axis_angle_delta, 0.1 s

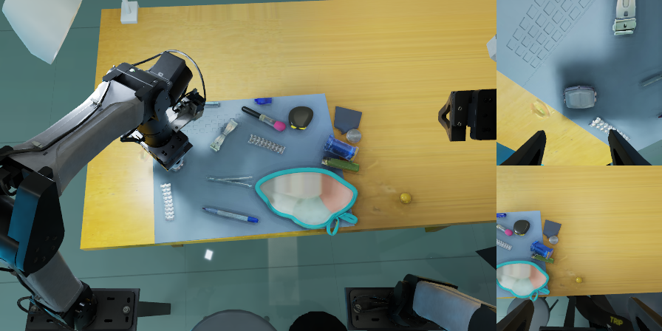R 276 -350 296, 46 3 -89, 3 -100 -1, 92. L 303 158 68, -2 1 -100, -65 -76 1, 63. Camera 2 0 839, 33 -1 -94, 0 -100 1

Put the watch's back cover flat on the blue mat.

left position: 0.5 -1.0 -2.2; rotation: -0.15 -0.03 0.99 2.5
